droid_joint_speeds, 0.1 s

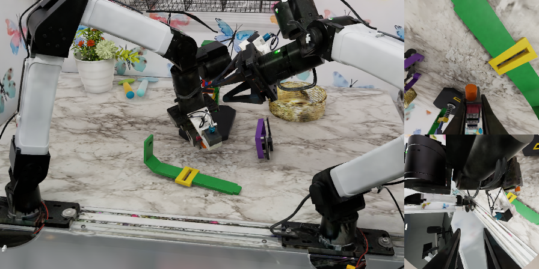R joints 35 47 49 -42 -40 42, 122 -78 252, 8 87 -49, 29 -49 -82, 38. L joints -56 108 79 -49 -5 92, 237 -13 75, 21 -13 -97, -51 83 -22, 22. Camera -722 -154 617, 87 12 -48, 14 -99 0

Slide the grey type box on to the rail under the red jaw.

[0.00, 0.00, 0.00, 0.00, 0.00, 0.00, 0.59, -0.10, -0.45, -0.61, 0.67, -0.32, -0.13, 0.88]
